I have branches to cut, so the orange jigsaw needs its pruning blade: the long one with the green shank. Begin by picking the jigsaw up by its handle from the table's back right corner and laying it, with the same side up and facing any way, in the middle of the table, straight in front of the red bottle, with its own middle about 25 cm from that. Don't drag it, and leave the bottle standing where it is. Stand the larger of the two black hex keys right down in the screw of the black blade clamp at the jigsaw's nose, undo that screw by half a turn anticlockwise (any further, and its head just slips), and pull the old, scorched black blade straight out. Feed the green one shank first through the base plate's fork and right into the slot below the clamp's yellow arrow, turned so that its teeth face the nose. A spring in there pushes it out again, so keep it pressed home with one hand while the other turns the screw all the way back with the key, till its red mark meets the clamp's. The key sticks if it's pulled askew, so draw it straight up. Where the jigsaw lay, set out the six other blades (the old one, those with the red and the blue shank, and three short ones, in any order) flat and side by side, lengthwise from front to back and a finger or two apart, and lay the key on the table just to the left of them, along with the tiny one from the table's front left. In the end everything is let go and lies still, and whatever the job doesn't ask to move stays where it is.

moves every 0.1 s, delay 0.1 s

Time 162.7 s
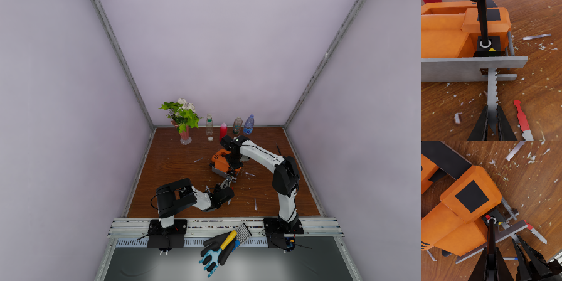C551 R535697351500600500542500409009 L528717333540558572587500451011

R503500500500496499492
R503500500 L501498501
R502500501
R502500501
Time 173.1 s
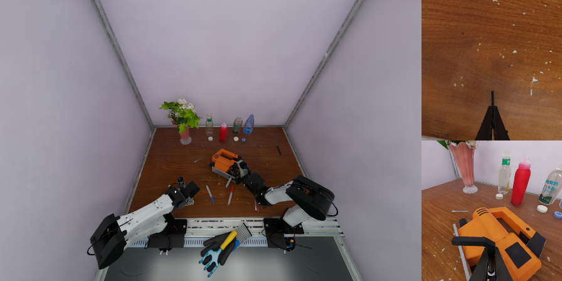C551 R538694354449522583585500552008 L464714311493594533597500522001

R500486500498500498494 L498496502
R499489501 L499496502
R499491501499500499494 L499496503
R499497501 L499497502
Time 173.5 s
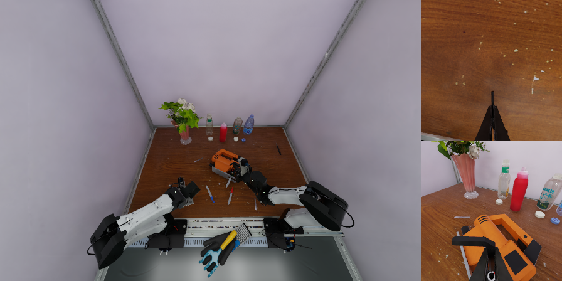C551 R537687354449521583585500552008 L464714310492594532597500522001

L499498502
R499502501
L499499502
hold
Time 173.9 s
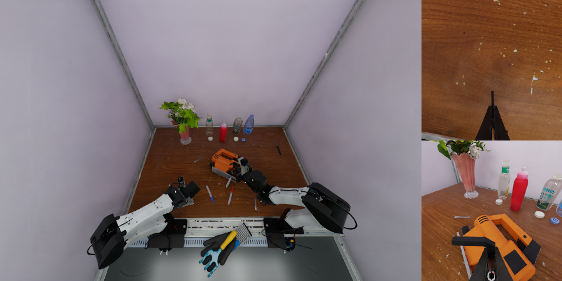C551 R537687354449522583585500552008 L464714311492594532597501522001

R499499502
R499499502
hold
hold
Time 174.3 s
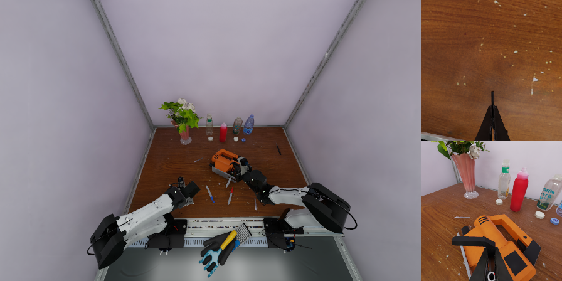C551 R537686355449522583585500552008 L464713311492594533597501523001

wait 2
R505507499495501497508 L507498500500498499508
R509514499491501494500 L514497500501495498500
R519515498485503491500 L532496499501494497500
R527513498482505490500 L545498497500492497500
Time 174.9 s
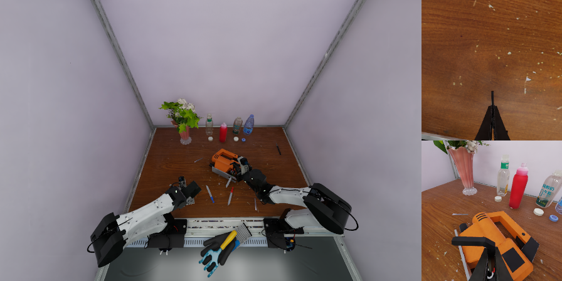C551 R539688355451527583586499551008 L467712311493594534597499522002

R535510499477508489500 L555504497500492497500
R541512500473509487500 L559509498501491496500
R545516503467511486500 L548516498502493496500
R547518503463512486500 L537520499502494496500
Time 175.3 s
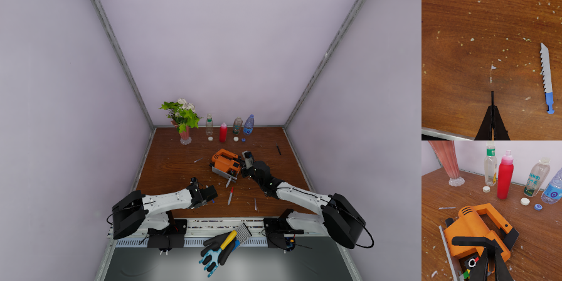C551 R549684359461543581590498544008 L484714310491594532597502523002

R547519507459513486500 L518521499501495498500
R546522509456513487500 L508519500501496499500
R544526512455514488500 L502513500
R541527512456514490500 L498511498500498501500
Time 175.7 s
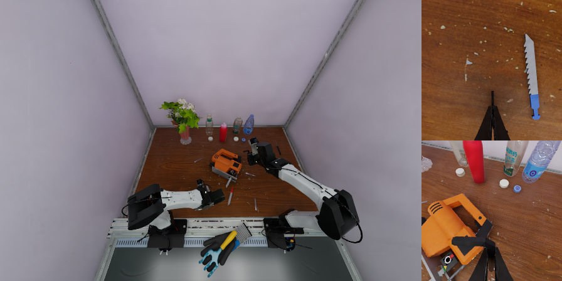C551 R563681370480570569596499529008 L491719310492594533597499526002

R536527513458513492500 L495510496
R532525514461512494500 L493510496499499503500
R528527514465511496500 L493509496
R525529513469510497500 L492508496
